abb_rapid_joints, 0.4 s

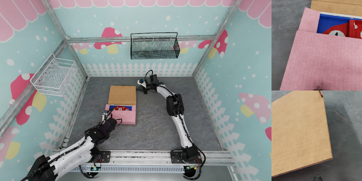R joints 18 156 130 -23 -61 -45, 538 21 48, 4 93 -37, 100 -4 0, 0. L joints -42 48 20 -23 -37 -35, 229 238 77, 76 13 -64, 13 -99 -4, 0. Camera -89 23 881, 59 1 -80, 1 -100 -1
T_ROB_R: MoveAbsJ [17.7,155.6,130.1,-22.6,-60.7,-44.6], vmax, fine, tool0;
T_ROB_R: g_MoveTo 0.0;
T_ROB_L: MoveAbsJ [-41.5,48.4,19.6,-23.5,-36.7,-34.9], vmax, fine, tool0;
T_ROB_L: g_MoveTo 0.0;

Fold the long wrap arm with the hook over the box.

T_ROB_R: MoveAbsJ [18.2,157.5,132.8,-21.2,-61.9,-42.3], vmax, fine, tool0;
T_ROB_L: MoveAbsJ [-41.8,48.4,19.4,-19.2,-40.2,-35.5], vmax, fine, tool0;
